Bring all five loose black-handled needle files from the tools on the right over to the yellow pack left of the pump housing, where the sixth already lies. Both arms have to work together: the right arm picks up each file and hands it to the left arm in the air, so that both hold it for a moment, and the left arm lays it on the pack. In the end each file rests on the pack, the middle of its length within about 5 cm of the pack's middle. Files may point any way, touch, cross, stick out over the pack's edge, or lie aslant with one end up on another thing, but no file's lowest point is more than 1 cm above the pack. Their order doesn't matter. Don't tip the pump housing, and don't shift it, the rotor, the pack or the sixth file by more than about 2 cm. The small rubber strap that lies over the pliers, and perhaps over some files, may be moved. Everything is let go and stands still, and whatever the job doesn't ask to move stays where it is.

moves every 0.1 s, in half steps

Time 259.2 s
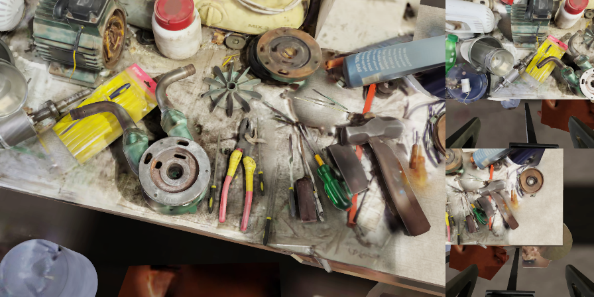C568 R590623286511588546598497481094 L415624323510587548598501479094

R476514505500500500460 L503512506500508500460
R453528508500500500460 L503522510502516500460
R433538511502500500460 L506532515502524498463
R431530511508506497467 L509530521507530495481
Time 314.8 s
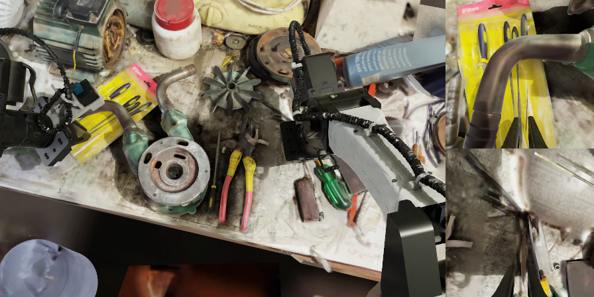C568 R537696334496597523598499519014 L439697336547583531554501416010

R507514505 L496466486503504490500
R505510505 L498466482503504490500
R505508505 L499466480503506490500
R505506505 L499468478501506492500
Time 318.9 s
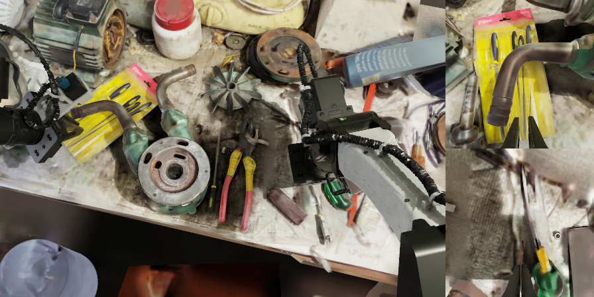C568 R540697325497598520598499518002 L437692336549580535555502417010

R500488516508500503499
R500492512506498501499
R499498506
hold
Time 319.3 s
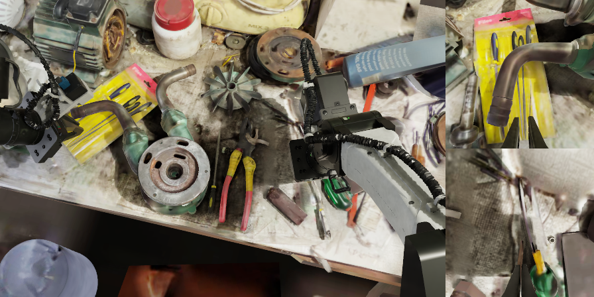C568 R540696326496597524598499519002 L437692336549580535555502417010

hold
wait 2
R500506500
R500512500
R500516498
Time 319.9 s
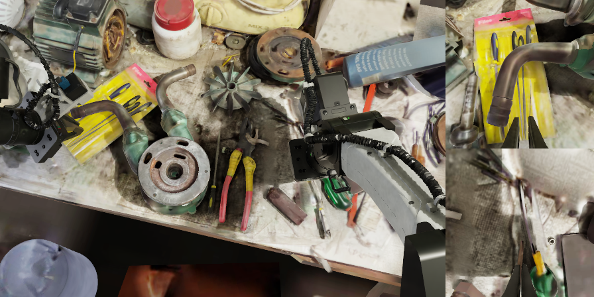C568 R540696327496597524598499519002 L437692336549580535555502417010

R500520498
R500520498
R500518500
R500516498
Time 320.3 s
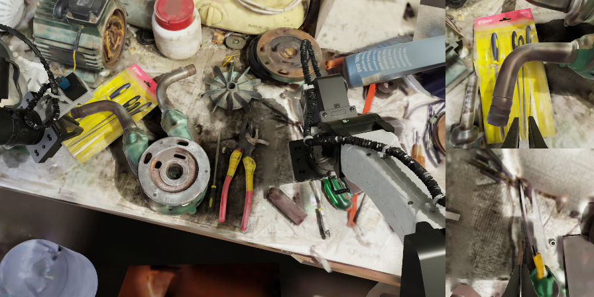C568 R540696327496597525598499519002 L437692336549580535555502417010

R500516498
R501516496
R501516496
R501516496
R501516496
R501514496
R501514496
R501514496
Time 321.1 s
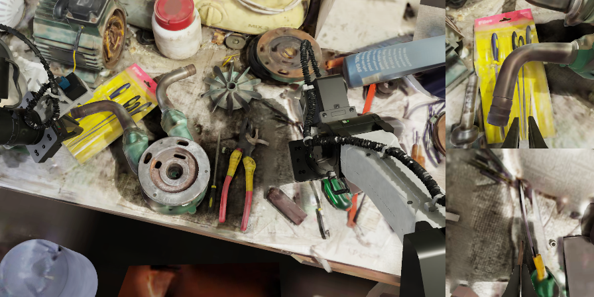C568 R540697327496597525598499519002 L437692336549580535555502417010

R501512496
R500508498
hold
hold
